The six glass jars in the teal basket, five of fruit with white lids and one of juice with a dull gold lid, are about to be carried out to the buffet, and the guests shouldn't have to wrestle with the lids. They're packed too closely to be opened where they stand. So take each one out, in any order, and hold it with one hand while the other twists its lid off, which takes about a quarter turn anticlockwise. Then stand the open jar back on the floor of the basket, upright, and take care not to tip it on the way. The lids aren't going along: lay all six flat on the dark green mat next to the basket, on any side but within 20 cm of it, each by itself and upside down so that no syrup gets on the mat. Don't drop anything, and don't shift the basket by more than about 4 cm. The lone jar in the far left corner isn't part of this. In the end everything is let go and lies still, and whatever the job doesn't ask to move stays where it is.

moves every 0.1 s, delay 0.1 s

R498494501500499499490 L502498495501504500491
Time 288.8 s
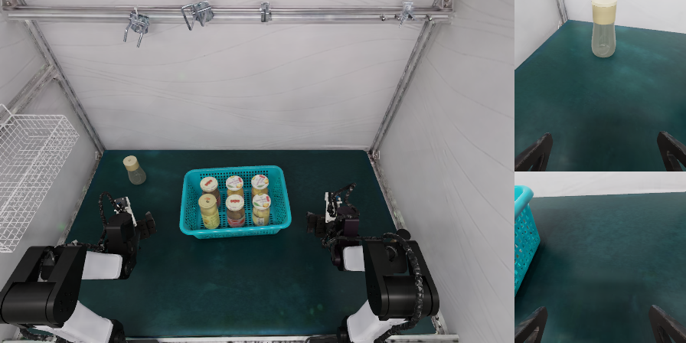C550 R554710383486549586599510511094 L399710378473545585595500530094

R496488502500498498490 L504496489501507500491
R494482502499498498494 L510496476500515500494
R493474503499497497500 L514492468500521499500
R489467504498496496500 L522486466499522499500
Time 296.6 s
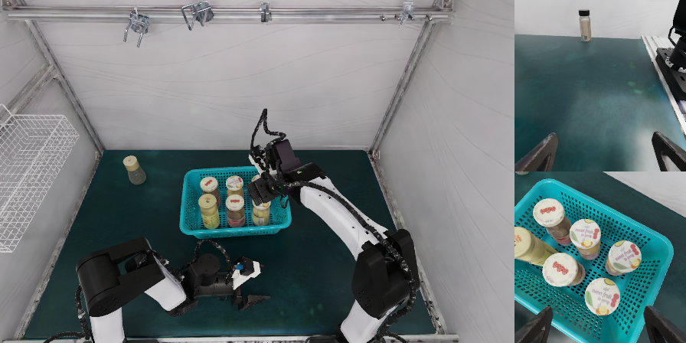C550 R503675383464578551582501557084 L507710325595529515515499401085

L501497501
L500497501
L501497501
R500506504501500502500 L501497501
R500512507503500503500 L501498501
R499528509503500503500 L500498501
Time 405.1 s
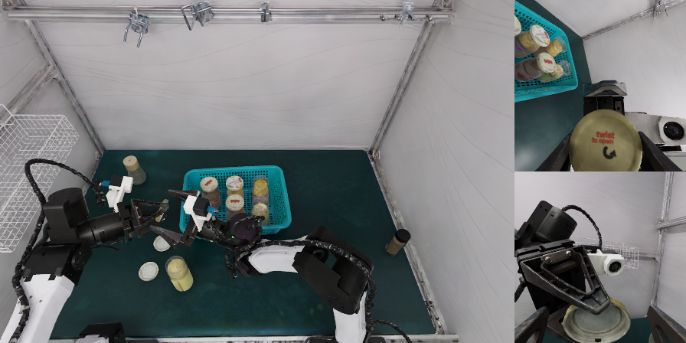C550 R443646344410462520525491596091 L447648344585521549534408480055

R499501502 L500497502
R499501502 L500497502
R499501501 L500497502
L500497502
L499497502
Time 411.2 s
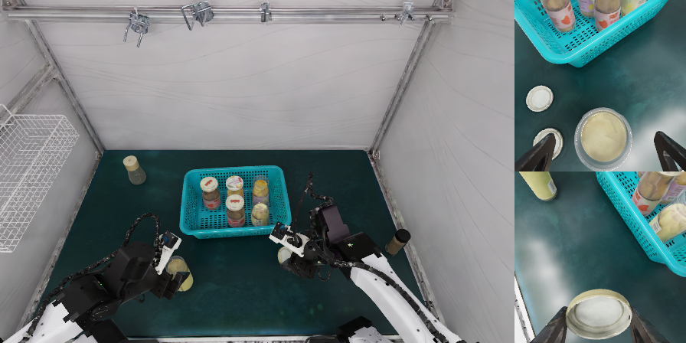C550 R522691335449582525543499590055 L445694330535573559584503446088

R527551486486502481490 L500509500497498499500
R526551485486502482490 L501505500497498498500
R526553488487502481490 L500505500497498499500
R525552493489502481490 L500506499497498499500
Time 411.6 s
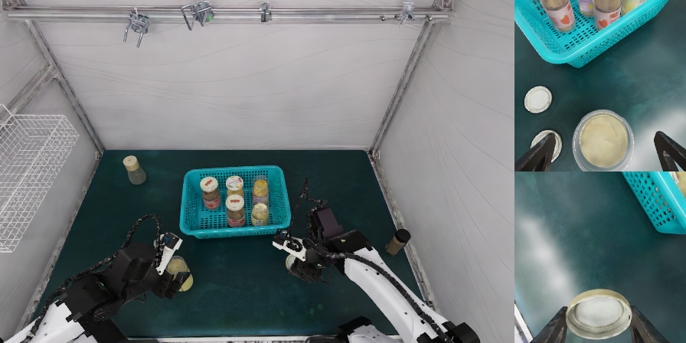C550 R528702334464591520546498589055 L446695331536572559584503446088

R519542494491501485490 L499506499497498499500
R516542492490503485490 L499505499497498499500
R513539491490504485490 L499505499497498499500
R512540489488505485490 L499505499497498499500
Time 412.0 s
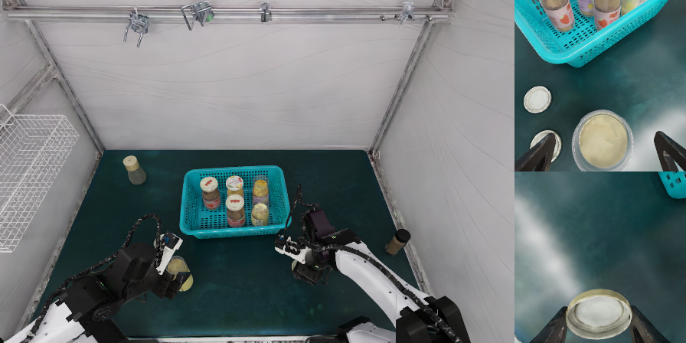C550 R533712335479596516548496588055 L446695331536572559584503446088

R509538490488505486490 L499505499497498499500
R506532493490505487490 L499505499497497499500
R503527494491505488490 L499505499497497499500
R503519494493504492490 L499505499497498499500
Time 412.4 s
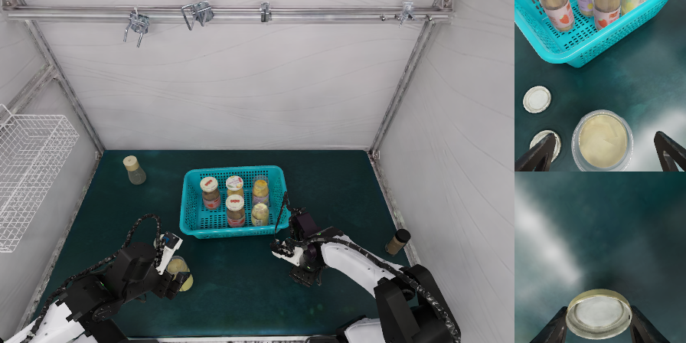C550 R534721335493599509550495586055 L446695331536572559584502446088

R503514493494503494490 L499505500497498500500
R503513490493501495490 L499505499497498500500
R503515487491500495490 L499505499498498500500
R504514484490499495490 L499504500
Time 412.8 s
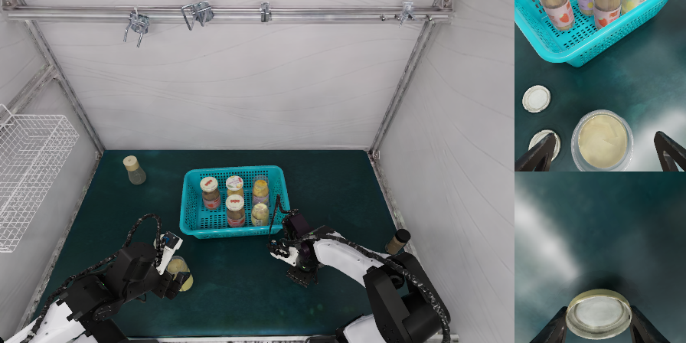C550 R533723336497600509551494586055 L446695331536573559584502446088

R506512482490499496490 L499504500498498499500
R507510480490498496490 L499504500498498499500
R507510481490499496490 L499504499
R507510481490499496490 L499505499498498500500
R507510481490499497490 L499505499498498500500
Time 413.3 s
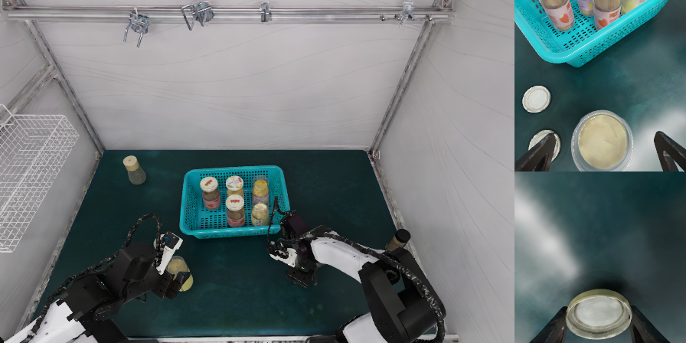C550 R534724336498600508550494586055 L446695331536573559584502446088

R506509481490499497490 L499505499498498500500
R506509482491499497490 L498505500498498499500
R506509482491499497490 L498504500498498499500
R506509482491499497490 L499504499
R506509482491499497490 L499505499
R506509482491499497490 L499505499
R505508483492499497490 L499505499
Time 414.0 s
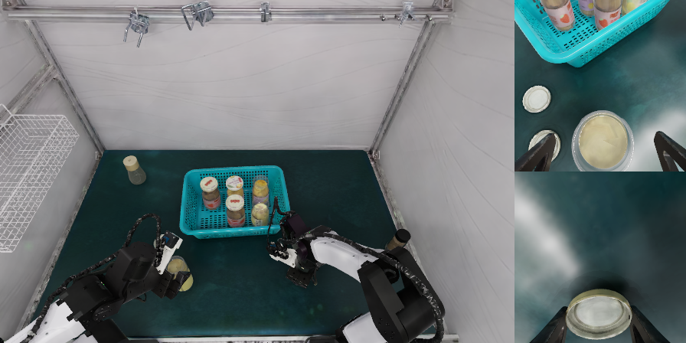C550 R534724335499600506550495586055 L446695331536573559585502447088

R504506486493499498490 L499505499
R503504490495499499490 L499505499
R502503492496500500490 L499505499
R501503493497500500490 L499505498
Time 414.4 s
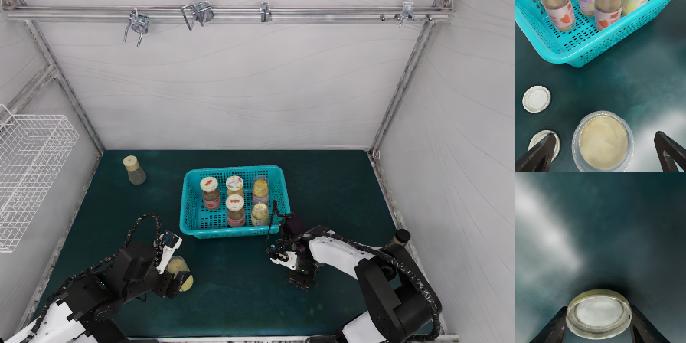C550 R535725333501600502550497587055 L446695331536572559585501447088

R501503494 L499505498
R501503494 L499505498
R501503494 L499505498
R501503494 L499505498
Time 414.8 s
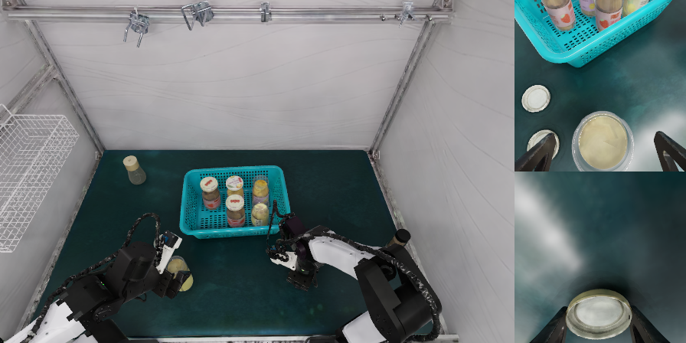C550 R535725333501600502550498587055 L446695331536573559585500448088

R501503494 L499504499
R501503494 L499502499
R501503495
R501502496
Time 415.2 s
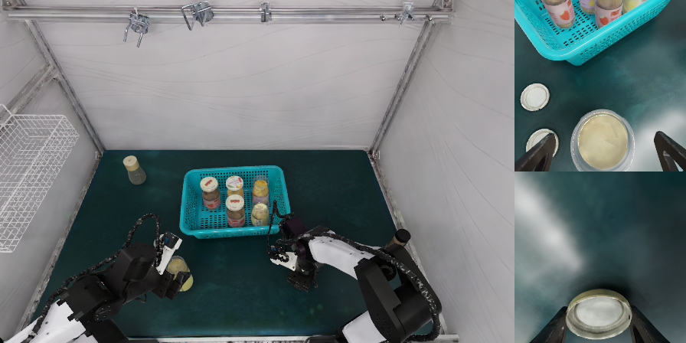C550 R535725332501600501550499587055 L446696331536573558585500448088

R501501498
hold
hold
R501501499500500500517 L500501500499500501460
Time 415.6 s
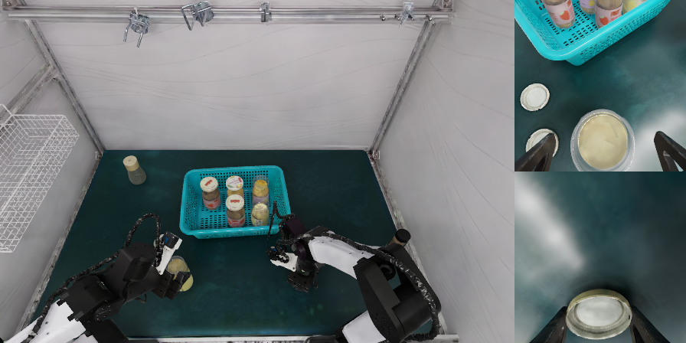C550 R535726332501600500550499587055 L446696331536573558585500448088

R501501499500500500517 L500501500499500501460
R500500499500499500514 L500501499499500501468
L500500499500500501489
L500500499500500501489
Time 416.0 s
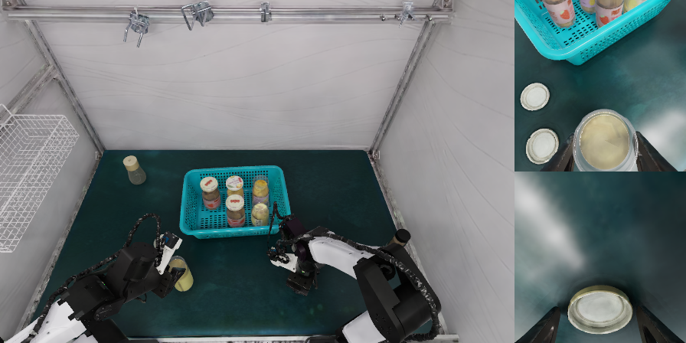C550 R535726331501600500550500587071 L445696331535573558585500448050

L500500499500500501489
R502491496499500500500 L502485504503499498490
R504481492 L505470509506499495490
R504469491498499500500 L505466508506499495490
R502459494 L505462507505498495490
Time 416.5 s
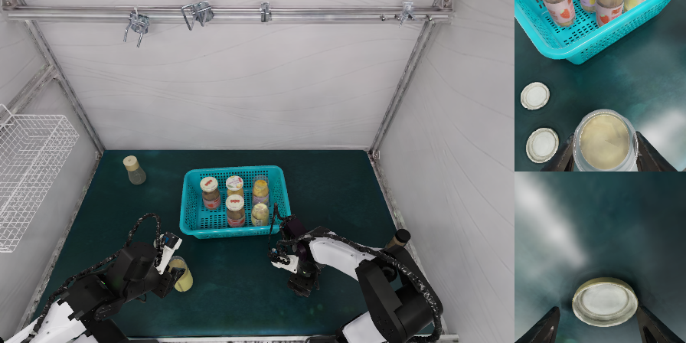C550 R536723328502600498550501587071 L445696330534575557585500448050

R485457499500496509500 L505449508506497495490
R472459499501493516500 L505437509506496494490
R465466499502491519500 L505428514507495494490
R463471501503491520500 L504427516508494494490
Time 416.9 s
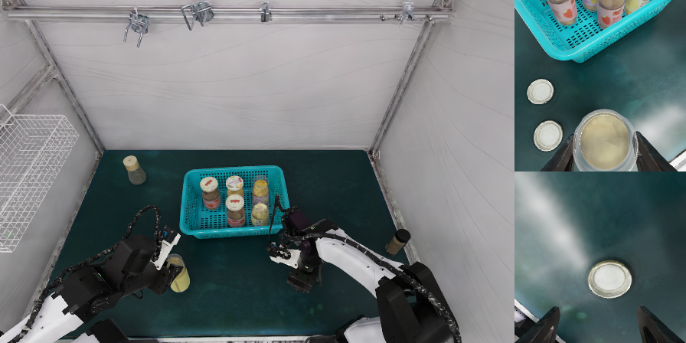C550 R531712328491600499545505589071 L445686331533576556587499450050

R464474504504492519500 L503434516507493496490
R463474507506493520500 L502438518507493496490
R462472509507493521500 L503439521507492497490
R460470511509493521500 L504438523507492496490
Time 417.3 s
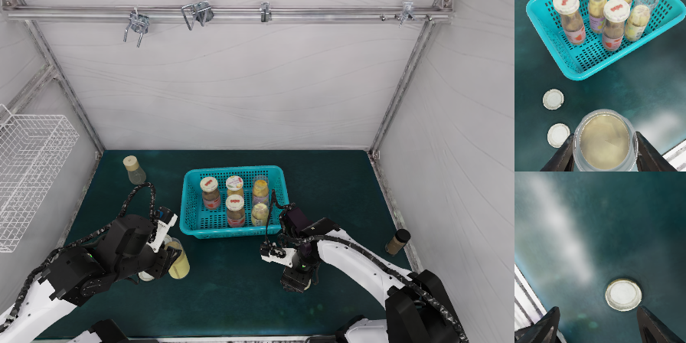C550 R523707327477597497537511592071 L447672334530576557589499454050

R459469513510493522500 L507441530508492496490
R458470513510493522500 L508445536509493495490
R459470513510494523500 L509449540509492495490
R467474513508495518500 L506458531509494495490
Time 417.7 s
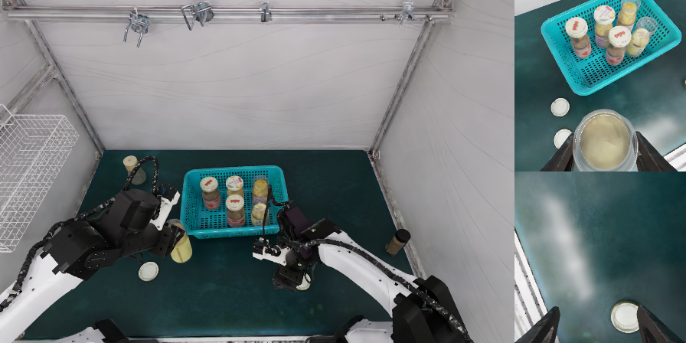C550 R514703328462592499529513595071 L449661343527577559592499460050

R469478511507496517500 L509462533511496495490
R470483508506497517500 L511465538512496494490
R467486506505496518500 L515464548512496494490
R472489505504497516500 L516462545514497493490
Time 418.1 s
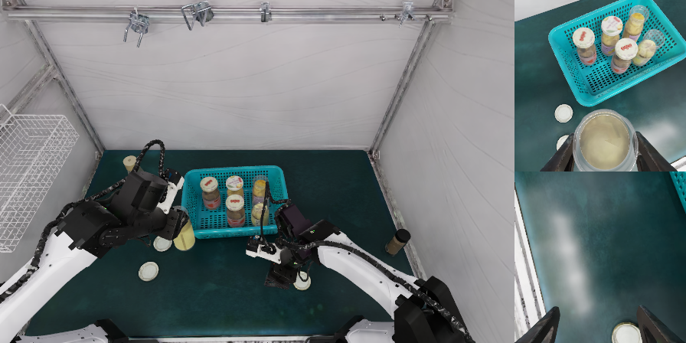C550 R507701328450587500523514596071 L452661353522578558593500464050

R471491505503497516500 L518459547516497492490
R469492507503497517500 L519458549516498491490
R465494507503496519500 L520457555516497492490
R471494507503497516500 L516459547516498492490
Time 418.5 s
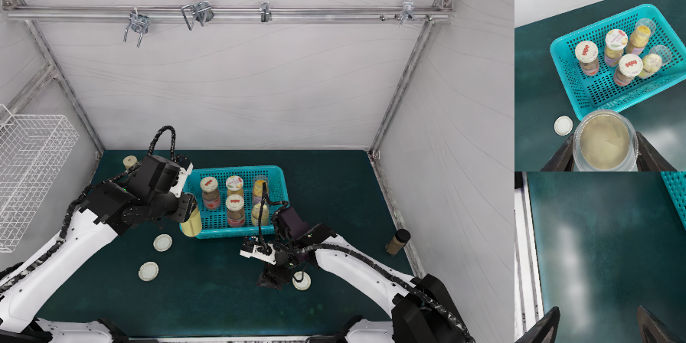C550 R501701328442581498518515597071 L455660363521578559594499467050

R468492507504496518500 L515462546516496492490
R463489508506495521500 L513464547515495493490
R463490508506495521500 L513464548515494493490
R463491508506495522500 L511477545515493493490
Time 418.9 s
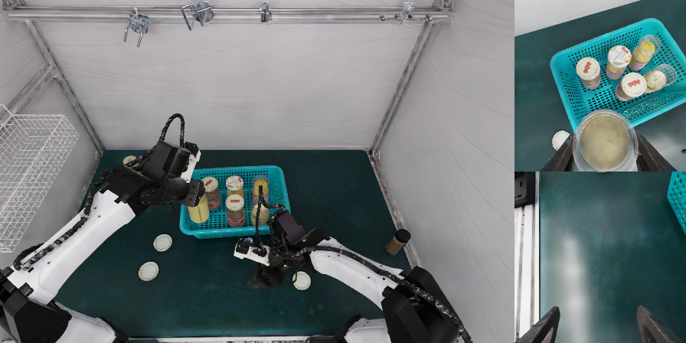C550 R494703328433574496511516598071 L459661373520577560595499469050

R462489509507495523500 L508489537514493493490
R461488509507495523500 L506497533513493494490
R457489508508493526500 L506504526514493494490
R452490509509492529500 L506507520515493493490
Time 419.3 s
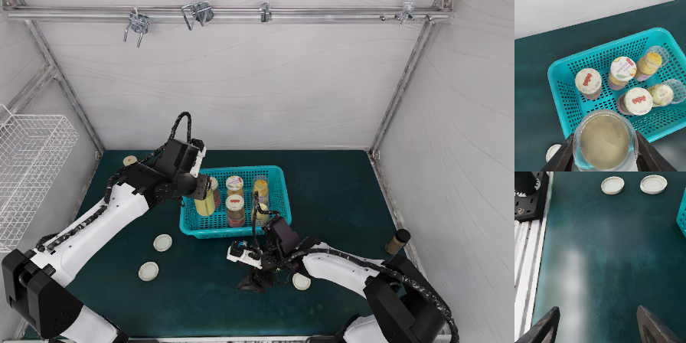C550 R486706328423563494504515599071 L460669379518576562596499473050

R452491508509492530500 L506509517514494494490
R453489508510492531500 L507505518514494494490
R459481509511493529500 L509491521516495493490
R458476512512494529500 L511492522516496493490
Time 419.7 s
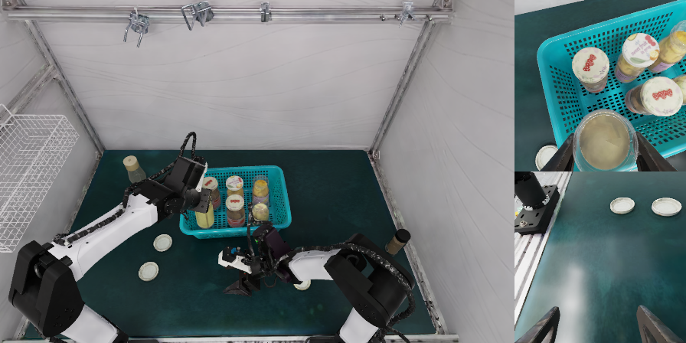C550 R475713328413548488495514599071 L459683378514578561597500478050

R456473514512494529500 L510498521514496494490
R463479512510495524500 L509502519513497495490
R470481511508496519500 L509502518512497495490
R479475512508499515500 L509495518512498495490
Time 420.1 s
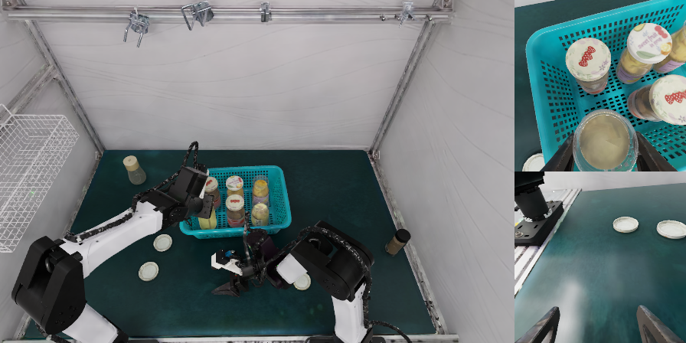C550 R467717329408536486489510599071 L459693378513578562598500479050

R484473513508501512500 L509488519513498495490
R487476511507501510500 L508489516511498496490
R489479510506501508500 L505498511508499498490
R490480509505501508500 L503507505503499500490
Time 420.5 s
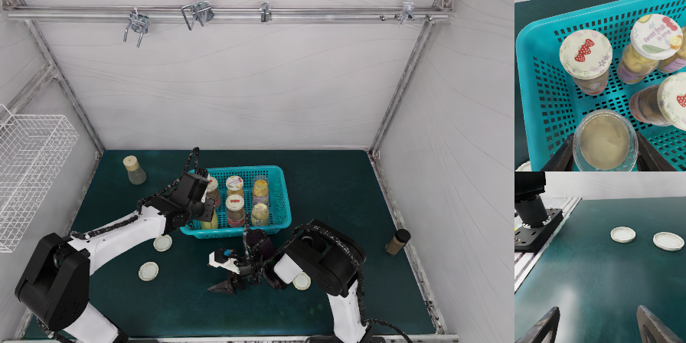C550 R465715330406532487488506599071 L460695380514575565598499480050

R490481509505501507500 L500516499499499502490
R491482509505501507500 L499516498498500503520
R491482509505501507500 L499516497497500503520
R491482509505501507500 L499512497497500503515
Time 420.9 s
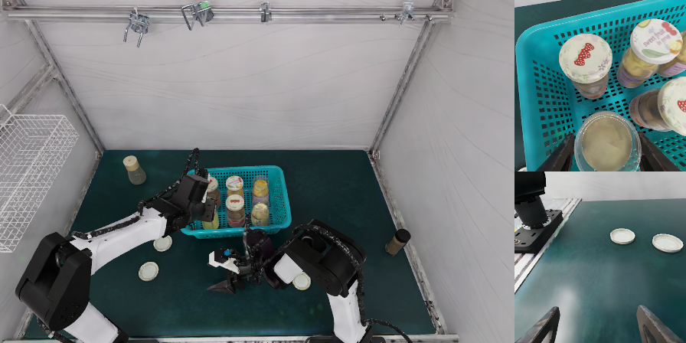C550 R465714330406532487488506599071 L460697380514575565598499480068

R491482509505501507500 L500502498
R491482509505501507500 L500483497501500500500
R491483509505501507500 L499469496
R492484508504501506500 L499469496
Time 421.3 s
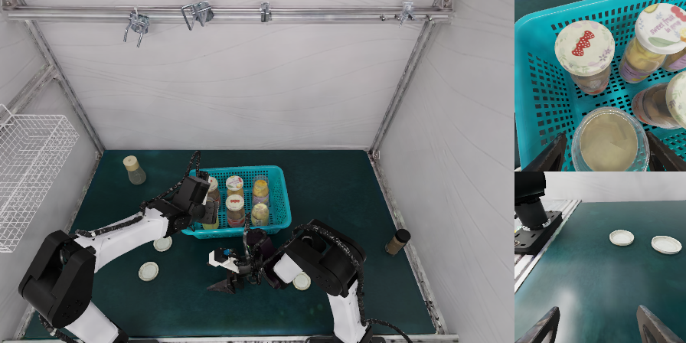C550 R464713331406530488488504599071 L459698379513577563598500480069

R495489505503501504500 L497456492
R497493503502501503500 L494453485502500500500
R497493503502501503500 L493460484
R497493503502501502500 L495459485500499501511
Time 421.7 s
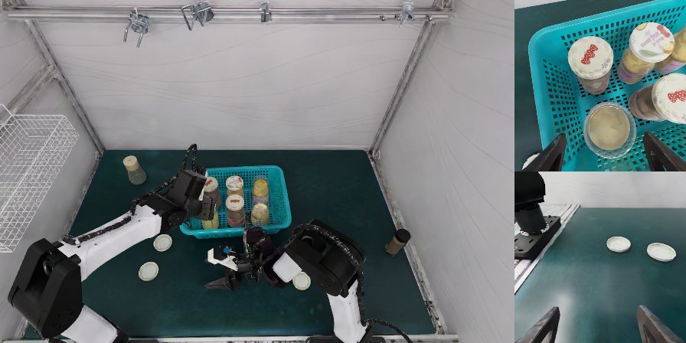C550 R463711332405529488489503599071 L458687377514575565598499480069

R497494503 L497461485500498501511
R497495502 L510475495497495504506
R497495503 L522487504496493505500
R498495503 L520497508496493506500
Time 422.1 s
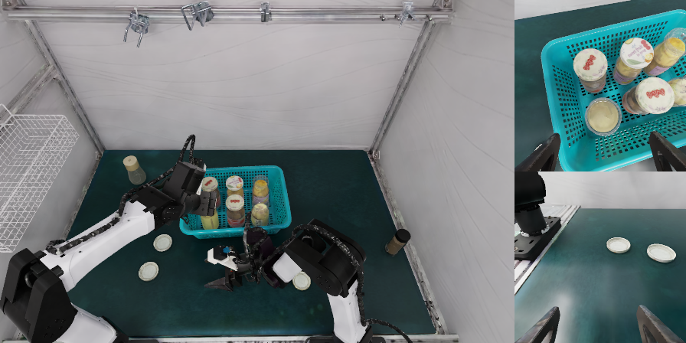C550 R463711331405529488488503599071 L464677377513575565598499481079

R498495503 L521510510495492507500
R498495503 L521510510495491508500
R498495503 L527502514497491506500
R498495504 L531499515498492506500
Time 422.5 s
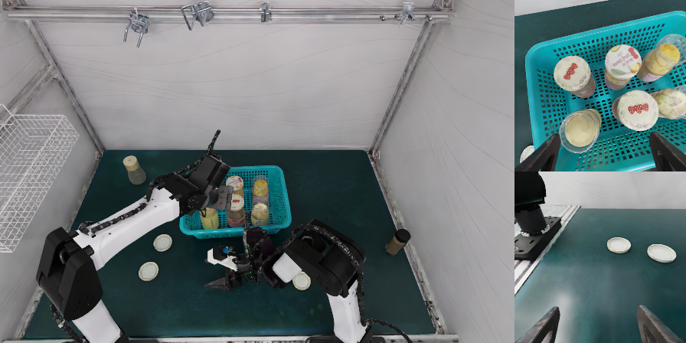C550 R463711331405529488488503599071 L475680382506579562599503486079

R498495504 L527501513497491506500
R498495503 L518502509497492507500
R498495503 L512509506500494504500
R498495503 L507514502502496502500
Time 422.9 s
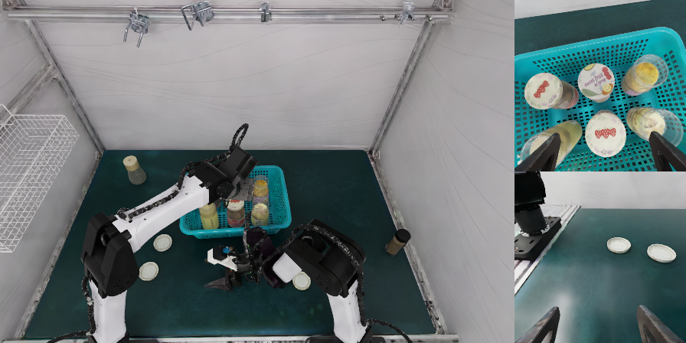C550 R463711331405529488488503599071 L483681386503579561600504491079

R498495503 L504512502503497502500
R498495503 L501504500505498499500
R498495503 L498495499506498498500
R498495502 L494490496507499497500
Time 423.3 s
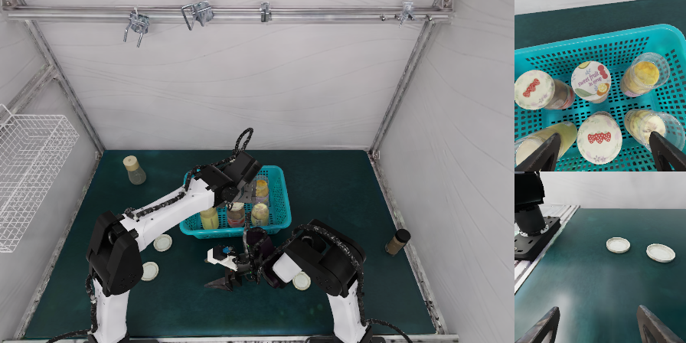C550 R463711332405529489489503599071 L484687386502579561600504492079

R498495502 L494477497508499496500
R499496502 L496474499508499496500
R499496502 L498479502506500498500
R499496501 L497491501503500501500
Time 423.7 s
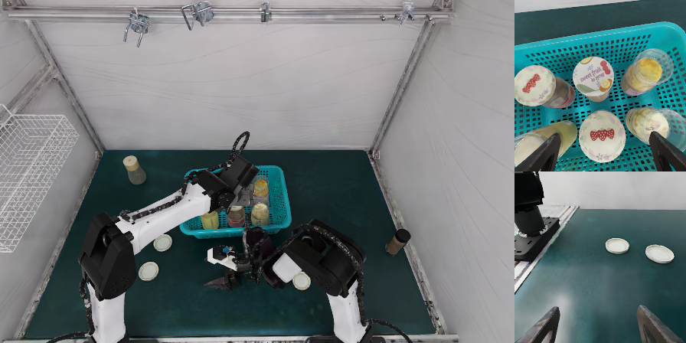C550 R463711332405528489489503599071 L483684386505577564600500492079

R499496501 L496498500501500503500
R499496501 L496498500501500503500
R499496501 L496498499501500503500
R499496501 L496498499501500503500
R499496501 L497498499501501503500
R499497501 L497498499501500503500
R499497501 L497498499501500503500
R500497501 L497498499
R500498500 L496498499
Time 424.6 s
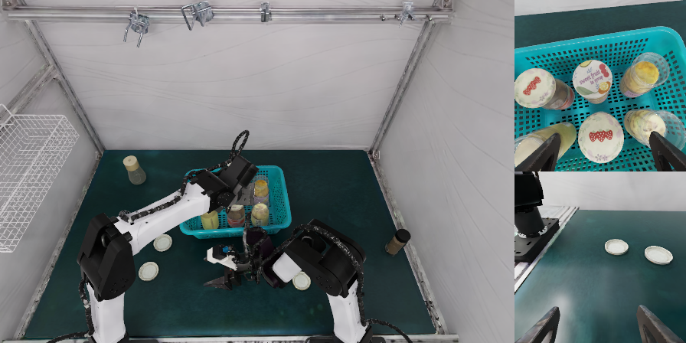C550 R463710332405528489489502599071 L483684386504576564600501492079

L496498499
L496498500
L496498500
L496498499
L496498499
L496499499
L496499500
L496499499
L496498499
L496498499
L496498500
L496498500
L497498499
L497498499
L497498499
L496498500
L496498500
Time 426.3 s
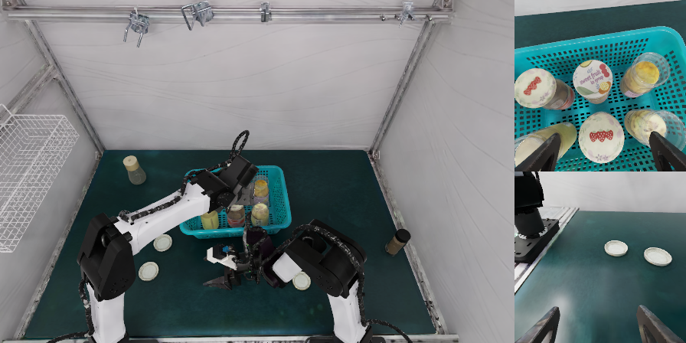C550 R463710332404528489489501599071 L483684386504576564600501492079

L496498500
L497499499
L497499499
L497507498
L496515497500500504500
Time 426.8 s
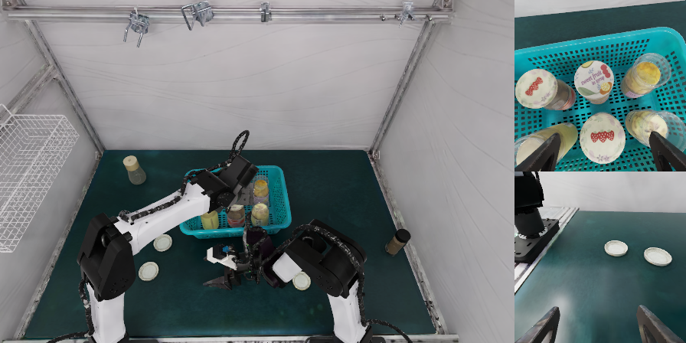C550 R463710332404528489489501599071 L483684386504576564600502492079

L498521498501500503500
L501519500503500501500
L503517502504501499500
L504509502504501498500
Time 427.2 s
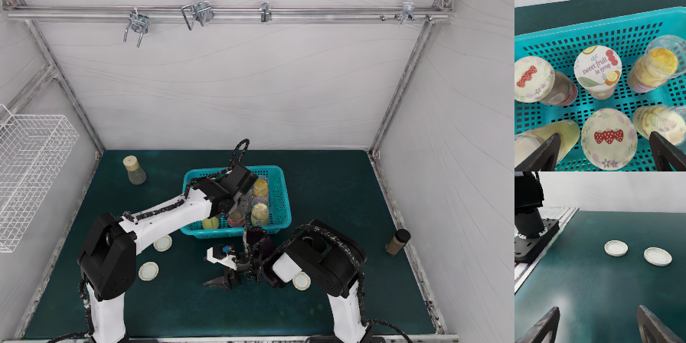C550 R463710332404528489489501599071 L481694384501577563600505492079

L505505503504501498500
L505502503504500498500
L504504502503500499500
L502506500
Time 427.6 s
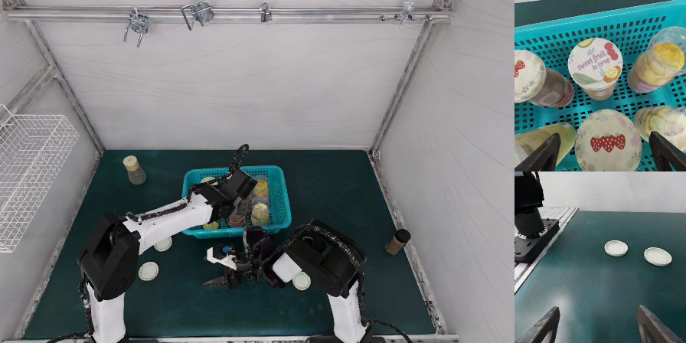C550 R463710332404528489489501599071 L482696385503576565600503492079

L502504500
L501506499
L501506499
L500505499
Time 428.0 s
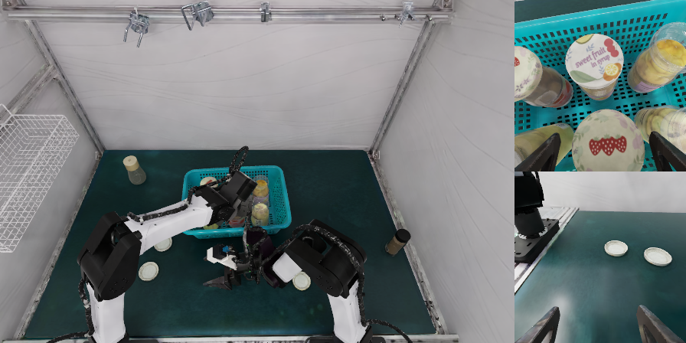C550 R463710332404528489489501599071 L481698384503576565600503492079

L501502499
L503498500501500499500
L503498500
L502498500
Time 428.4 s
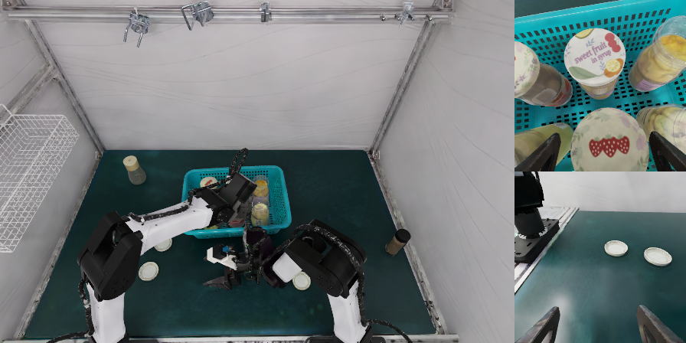C550 R463710332404528489489502599071 L482698384503576565600503492079

L502498500
L502498500
L502498500
L502498500
L502498500
L502499500
L502499500
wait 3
R500500500500500500512 L500499500500500500460
R500500500500500500512 L500499500500500500460
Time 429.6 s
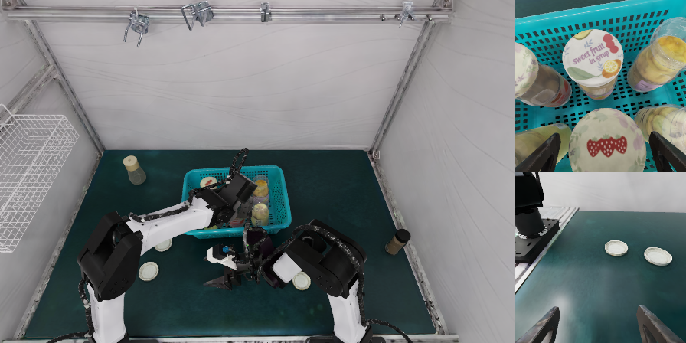C550 R463710332404528489489502599076 L482698384503576565600503492062

R500500501500500500507 L500499500500500500477
L500499500500500500480
L500499500500500500480
L500499500500500500480
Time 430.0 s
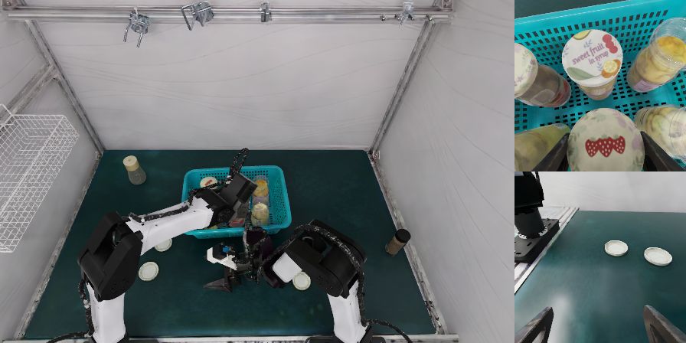C550 R463710332404528489489502599083 L482698384503576565600502492059

L502485504503499498490
L504470508506499497490
L505465509508499496490
L504458509507499496490
L504452509508499495490
L505438508507504495490
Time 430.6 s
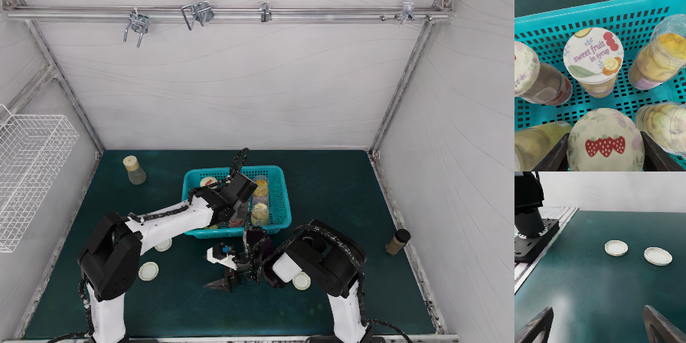C550 R463710332404528489489502599083 L482697384502577564600504492059

L505428506506509496490
L504427504506512496490
L503421502507515495490
L500419502507516495490
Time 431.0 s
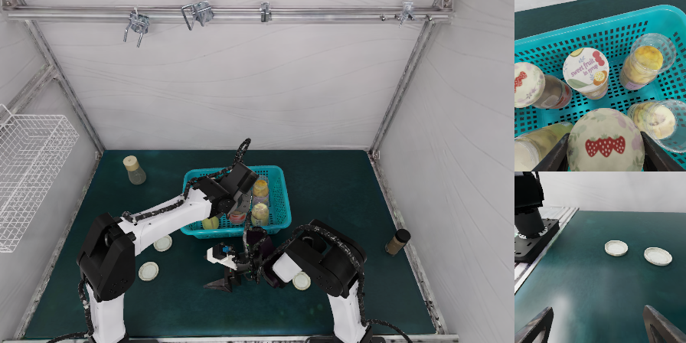C550 R463710332404528489489502599083 L484687383508578562598504482059

L499416502508518495490
L500429503508514494490
L500442501508510494490
L503444501505514496490
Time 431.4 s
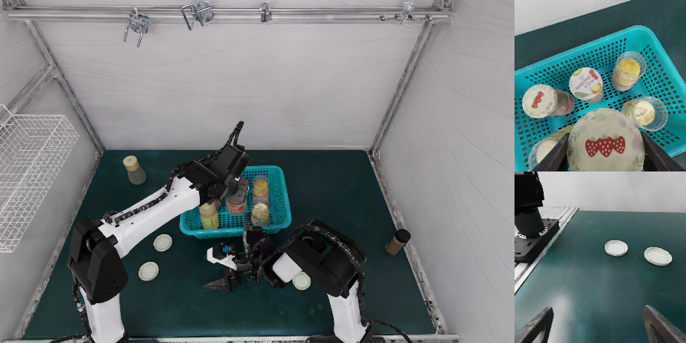C550 R463710332404528489489502599083 L484674384517578561595504469059

L505439503503519497490
L501428500506522495490
L498431495508522493490
L493445486507522495490
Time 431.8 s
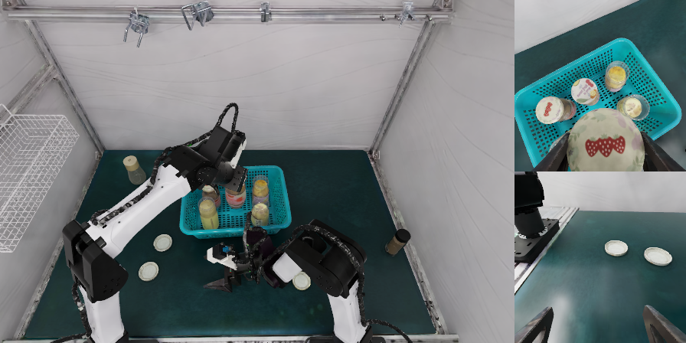C550 R463710332404528489489502599083 L484661384527577558589503454059

L487453471508525495490
L483448464512528491490
L487448471513522489490
L489453473514523489490
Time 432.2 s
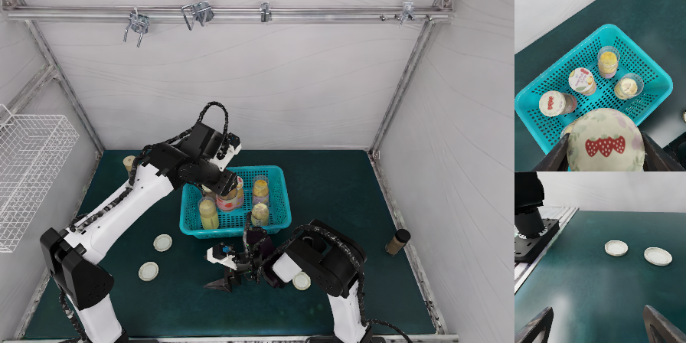C550 R463710332404528489489502599083 L476658374536580548578502437059

L493463475514525489490
L495475476511523491490
L493477473509522492490
L493474471509523491490
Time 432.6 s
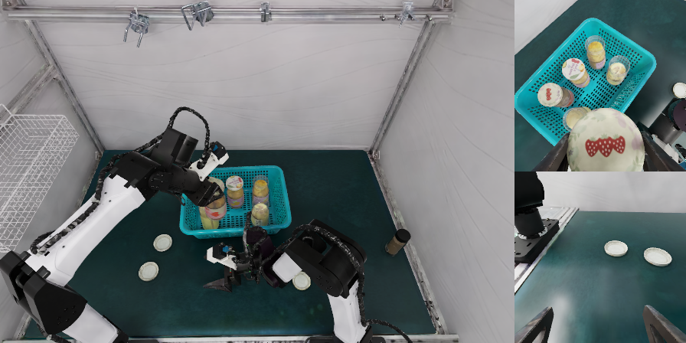C550 R462710332404527489489501599083 L471658366546579542566502425059

L490477465508524491490
L486479460507525491490
L486481457506526492490
L490481460505525491490
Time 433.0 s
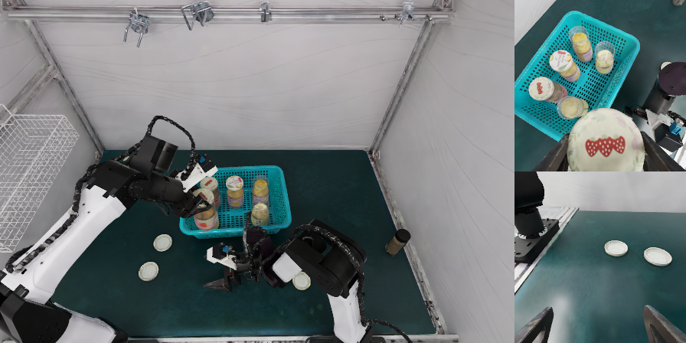C550 R462710332404528489489502599083 L463658357553578533552501415059

L491485459505527491490
L491489457505529490490
L494489463504526490490
L495494463504527490490
